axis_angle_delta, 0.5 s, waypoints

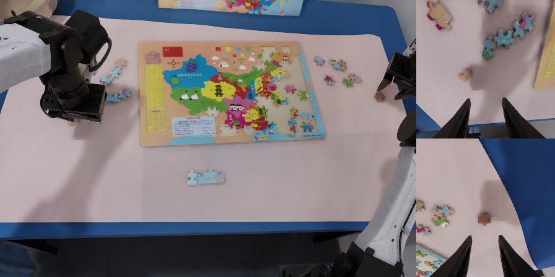R 441 -572 47, -2 0 -100, -54 -84 1, 46. L 349 166 59, -1 -1 -100, -13 -99 1, 53. Camera 15 0 700, 41 -13 -90, -5 -99 12

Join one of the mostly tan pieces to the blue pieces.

right position: 0.0 0.0 0.0; rotation: -0.34 -0.94 0.00 1.4; gripper: 4.5
left gripper: 5.3
